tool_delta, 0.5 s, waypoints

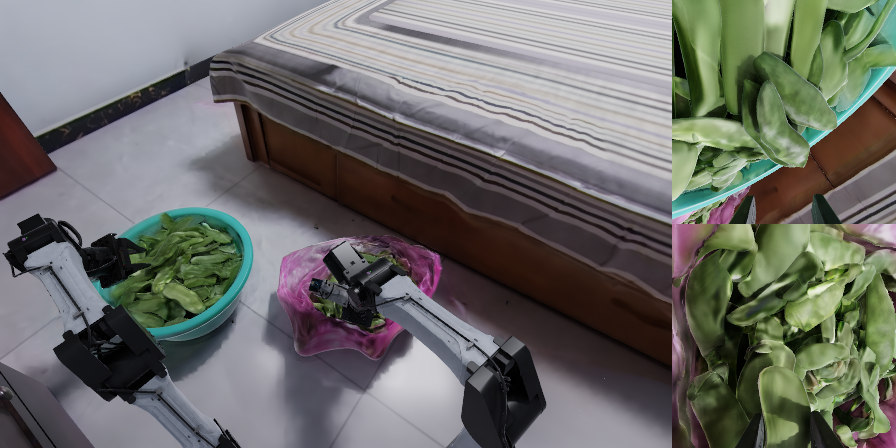R 53 732 398, 1 93 37, 31 -35 88, 29. L -451 648 473, 33 73 60, -35 -50 79, 34. Camera 890, 0 75 67, 100 0 0

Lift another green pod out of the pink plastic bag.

R499502478499501499498 L500500500500500500501
